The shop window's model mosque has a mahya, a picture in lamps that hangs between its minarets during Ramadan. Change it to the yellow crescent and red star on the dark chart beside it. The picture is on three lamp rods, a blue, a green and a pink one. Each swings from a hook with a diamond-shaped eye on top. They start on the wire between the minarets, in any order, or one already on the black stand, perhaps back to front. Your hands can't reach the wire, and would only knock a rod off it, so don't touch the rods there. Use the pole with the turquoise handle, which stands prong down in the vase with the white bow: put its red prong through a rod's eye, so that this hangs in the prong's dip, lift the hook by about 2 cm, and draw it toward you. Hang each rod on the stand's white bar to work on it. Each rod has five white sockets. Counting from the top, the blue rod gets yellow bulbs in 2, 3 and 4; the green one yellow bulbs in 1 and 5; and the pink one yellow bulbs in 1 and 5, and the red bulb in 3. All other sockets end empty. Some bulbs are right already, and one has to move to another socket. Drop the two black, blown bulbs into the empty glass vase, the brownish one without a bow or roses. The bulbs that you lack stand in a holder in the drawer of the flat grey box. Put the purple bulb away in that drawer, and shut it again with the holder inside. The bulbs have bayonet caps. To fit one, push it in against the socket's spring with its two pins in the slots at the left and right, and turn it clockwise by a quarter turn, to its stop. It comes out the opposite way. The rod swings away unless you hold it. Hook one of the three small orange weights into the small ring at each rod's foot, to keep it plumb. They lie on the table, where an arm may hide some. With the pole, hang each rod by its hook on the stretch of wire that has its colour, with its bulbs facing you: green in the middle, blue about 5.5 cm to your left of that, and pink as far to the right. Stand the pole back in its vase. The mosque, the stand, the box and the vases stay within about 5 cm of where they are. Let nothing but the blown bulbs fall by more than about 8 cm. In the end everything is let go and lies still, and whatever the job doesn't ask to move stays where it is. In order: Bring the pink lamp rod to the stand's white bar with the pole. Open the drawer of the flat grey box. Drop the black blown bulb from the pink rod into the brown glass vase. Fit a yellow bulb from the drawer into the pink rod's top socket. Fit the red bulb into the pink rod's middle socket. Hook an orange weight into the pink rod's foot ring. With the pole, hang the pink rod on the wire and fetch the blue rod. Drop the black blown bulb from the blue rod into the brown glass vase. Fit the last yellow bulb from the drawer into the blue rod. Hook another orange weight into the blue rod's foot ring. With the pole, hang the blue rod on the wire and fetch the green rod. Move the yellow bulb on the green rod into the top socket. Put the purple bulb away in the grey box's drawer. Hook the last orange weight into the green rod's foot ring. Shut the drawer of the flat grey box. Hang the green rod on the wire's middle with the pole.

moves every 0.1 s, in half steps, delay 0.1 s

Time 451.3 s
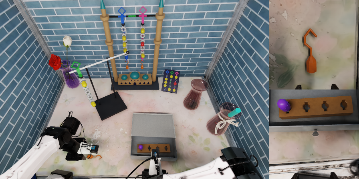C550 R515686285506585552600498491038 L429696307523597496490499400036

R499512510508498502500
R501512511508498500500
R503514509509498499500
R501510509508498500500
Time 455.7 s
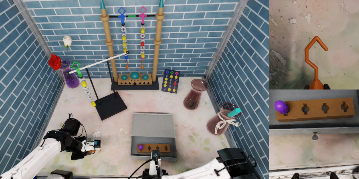C550 R515689286506583555600499491038 L431701313531595508512504401017

L520480552515452465500
L519478554517452465500
L520472558519452464500
L517470562521452465500
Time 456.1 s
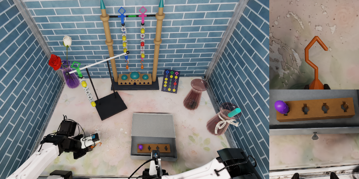C550 R515689286506583555600499491038 L432701318539590521536506407017

L514470565521450465500
L513468567523450465500
L513464569526450464500
L509460572528450464500
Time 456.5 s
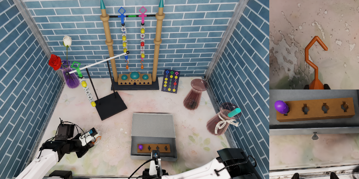C550 R515689286506583555600499491038 L433700323542583537559506420017

L507456573529450465500
L504454575531450468500
L504452575533450468500
L502448576535448469500
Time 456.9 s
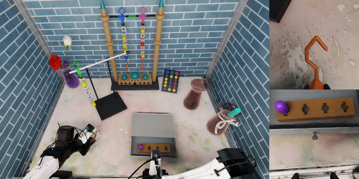C550 R515689286506583555600499491038 L434700329542574553577501437017

L501442578535446467500
L499436579538446465500
L499430579540446464500
L497428579541444462500
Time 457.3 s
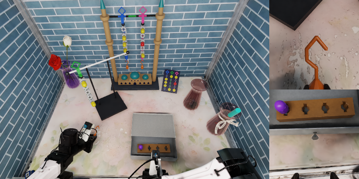C550 R515689286506583555600499491038 L435699334536564567590495456017

L498428575541444462500
L494428574541444462500
L495424572541444460500
L493426571541442460500
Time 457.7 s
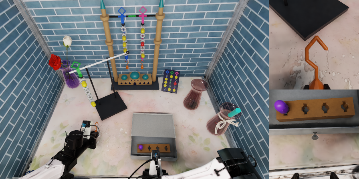C550 R515689286506583555600499491038 L436699339527556578596486476017

L494428567539444460500
L493434563539444462500
L492434560539444462500
L495436559539444462500
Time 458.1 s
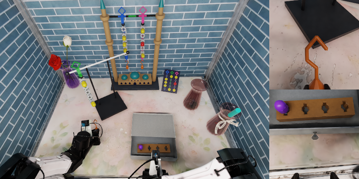C550 R515689286506583555600499491038 L436701344513550585597478498017

L496434561537442461500
L499432565539442462500
L500436563536442463500
L498448556533444466500
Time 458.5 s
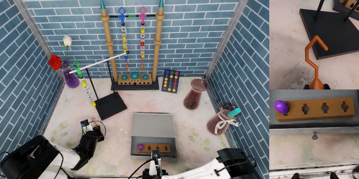C550 R515689286506583555600499491038 L437700349498543590593467518017

L497456551531444468500
L503458551528450469500
L511458552528456471500
L509462553524468476500
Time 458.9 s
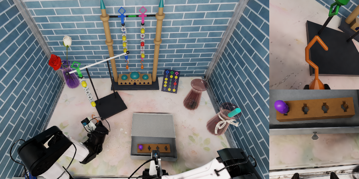C550 R515689286506583555600499491038 L439697355483536592582453534017

L506470550518476482500
L500476542514482488500
L495476538513486491500
L484478533510486495500
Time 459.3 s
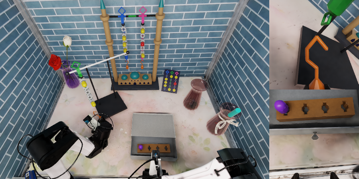C550 R515689286506583555600499491038 L442696361478533592575445537017

L482480532509486497500
L486478531509488497500
L488480532509490497500
L487482529509490499500
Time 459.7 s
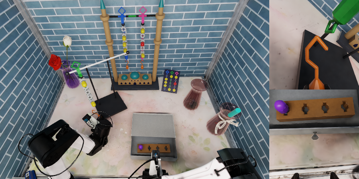C550 R515689286506583555600499491038 L439696364475532591573444540017

L490482526509492499500
L495478524509494497500
L497476524509496497500
L499476523509496497500
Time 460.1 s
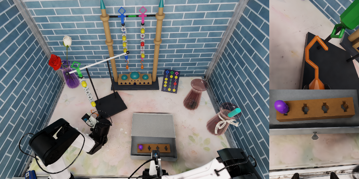C550 R515689286506583555600499491038 L437696365472533590572445542017

L502476521509496497500
L506476521509498497500
L504476520509498497500
L504478520509498497500
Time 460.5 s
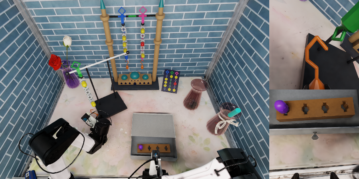C550 R515689286506583555600499491038 L437696365472532590572444542017

L504480516509498499500
L501486511506498500500
L499492504
L498496501
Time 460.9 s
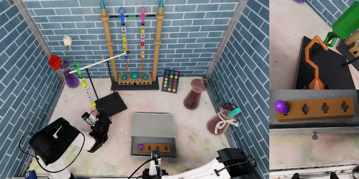C550 R515689286506583555600499491038 L438694367472530591571442541017

hold
hold
hold
hold
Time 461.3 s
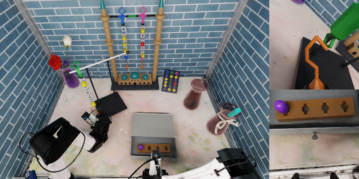C550 R515689286506583555600499491038 L438693367472529591571442540017

hold
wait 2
L498500508
L493500515
L492500519498500501500
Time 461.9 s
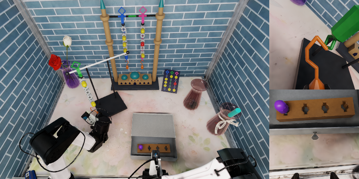C550 R515689286506583555600499491038 L437693368470529591570442541017

L498502514
L502502513498502499500
L503506511
L500506515498502499500
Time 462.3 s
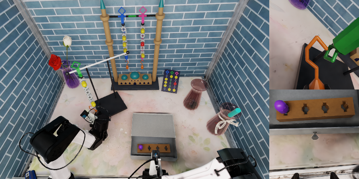C550 R515689286506583555600499491038 L435692370467528590569442543017

L500504513
L503504509
L509502505
L510502503499506498500
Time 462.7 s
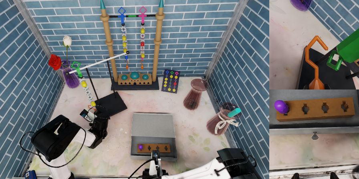C550 R515689286506583555600499491038 L433693372466528590569443544017

L511504503499506498500
L511502503499506498500
L510502503
L506502500
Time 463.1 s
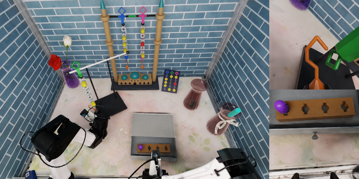C550 R515689286506583555600499491038 L434693372467528590569442543017

L504502499
hold
hold
hold
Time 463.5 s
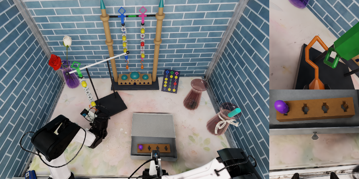C550 R515689286506583555600499491038 L435693372468529590569442543017

L499500498499498502500
L499500496
L499500496
L499500496
L503500497499500502500
L507502496500502500500
L514502496498504499500
L518502497498506499500
L520502496498508499500
L521502498499508498500
L521502498499508498500
